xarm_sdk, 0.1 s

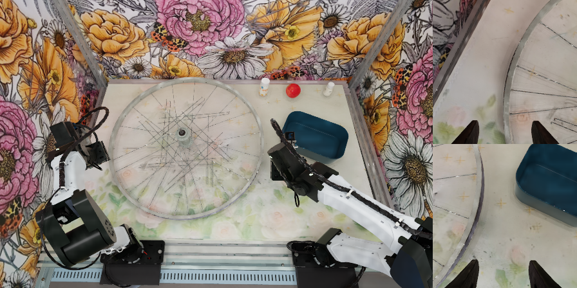R 265 -181 145, 64 -4 -77, 0 -100 6, 53. L 292 450 125, 48 10 -87, 40 -91 11, 54. Camera -124 29 928, 51 1 -86, 2 -100 -1
right.set_servo_cartesian([264.6, -180.7, 145.0, 175.9, -39.7, 2.5])
right.set_gripper_position(494)
left.set_servo_cartesian([292.4, 450.2, 124.7, 172.5, -28.4, 27.3])
left.set_gripper_position(500)

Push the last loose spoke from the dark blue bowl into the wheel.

finish()
